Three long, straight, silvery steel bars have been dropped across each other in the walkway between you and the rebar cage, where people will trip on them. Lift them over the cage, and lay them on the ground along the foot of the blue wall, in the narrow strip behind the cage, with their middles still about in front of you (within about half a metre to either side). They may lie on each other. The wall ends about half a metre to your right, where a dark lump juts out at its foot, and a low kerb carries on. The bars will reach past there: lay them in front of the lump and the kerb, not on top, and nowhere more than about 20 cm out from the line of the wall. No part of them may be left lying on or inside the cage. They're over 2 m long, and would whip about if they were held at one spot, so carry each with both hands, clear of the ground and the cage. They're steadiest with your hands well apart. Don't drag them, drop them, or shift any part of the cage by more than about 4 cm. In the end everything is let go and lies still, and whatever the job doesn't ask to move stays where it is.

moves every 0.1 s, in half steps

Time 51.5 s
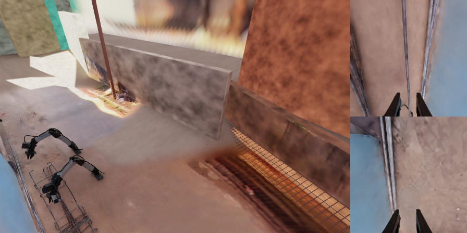C533 R040909629467587463557550565024 L197909487468587462442450436024

R510462510493500501500 L508456517
R506460506491502503500 L504456513496502504500
R504458504490502504500 L503454511494502506500
R503458503490502504500 L503454511494502506500
R503458503490502504500 L501454510496502507500
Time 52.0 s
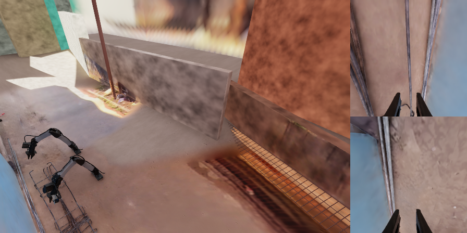C533 R041909630467587462557550566024 L198908488468587463442451436024

R501462501491502503500 L501458510496502507500
R501474501493502501500 L501470504
R500490500 L500486500
hold
hold
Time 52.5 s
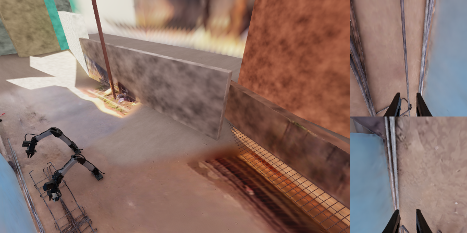C533 R041905630466585459556553564024 L198903489465585462442448437024

L497500497
L497500497
L499500496
L499500496
L499500496
hold
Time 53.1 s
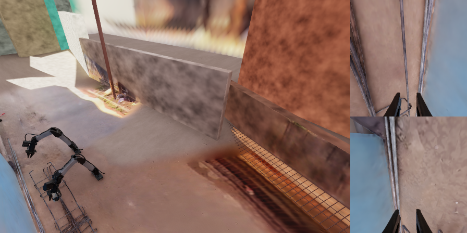C533 R041904630466585459557553563024 L198903489465585461442448437024

hold
L499504499
L499504499
L499504499
L499504499
L499504499
L499504499
L499504499
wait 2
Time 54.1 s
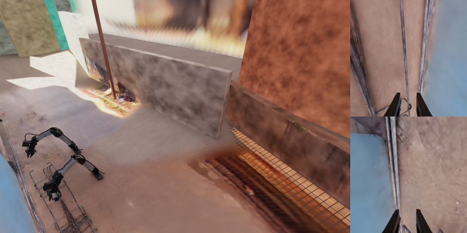C533 R041904630466585459556553563024 L198903489465585462442448437024

hold
hold
hold
hold
hold
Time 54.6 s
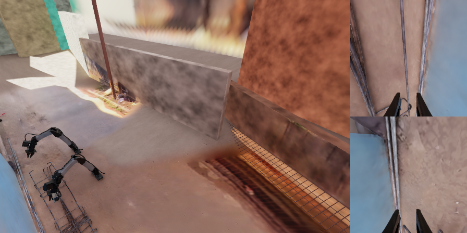C533 R041904630466585459556553563024 L198903489465585462442448437024

hold
hold
hold
hold
hold
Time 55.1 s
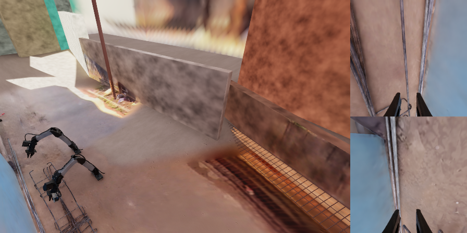C533 R041904630466585459556553563024 L198903489465585462442448437024

done
